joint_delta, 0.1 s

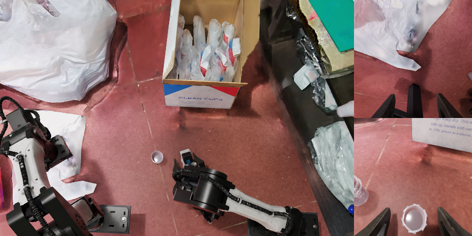R joints 74 151 36 72 46 33, 212 14 26, 83 29 -48, 33 -94 1, 64. L joints 35 76 45 -58 0 0, 165 394 216, 1 0 -100, 57 -82 0, 55. Camera -2 34 1211, 29 1 -96, 4 -100 0

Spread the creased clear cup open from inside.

R500500500500500502501 L500500500500500500499
